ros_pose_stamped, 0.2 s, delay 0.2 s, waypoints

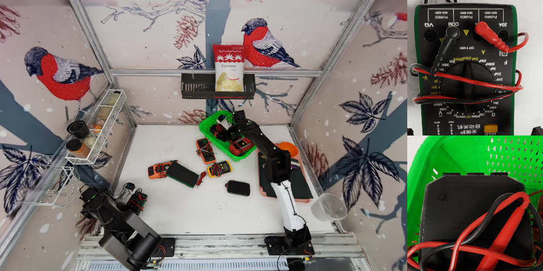R 581 -38 98, 40 57 -71, 78 -62 -7, 67. L 139 432 63, 22 -10 -97, -32 -95 2, 88. Camera -91 91 887, 64 -2 -77, -1 -100 1
right_pose: {position: {x: 0.5811, y: -0.0380, z: 0.0980}, orientation: {x: -0.840, y: -0.390, z: -0.326, w: 0.191}}
right_gripper: {position: 0.0669}
left_pose: {position: {x: 0.1385, y: 0.4318, z: 0.0632}, orientation: {x: 0.980, y: -0.160, z: 0.117, w: 0.029}}
left_gripper: {position: 0.0884}

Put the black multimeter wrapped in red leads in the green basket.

right_pose: {position: {x: 0.5926, y: -0.0377, z: 0.0417}, orientation: {x: -0.844, y: -0.392, z: -0.318, w: 0.180}}
right_gripper: {position: 0.0259}
left_pose: {position: {x: 0.1524, y: 0.4301, z: 0.0299}, orientation: {x: 0.982, y: -0.155, z: 0.104, w: 0.024}}
left_gripper: {position: 0.0891}
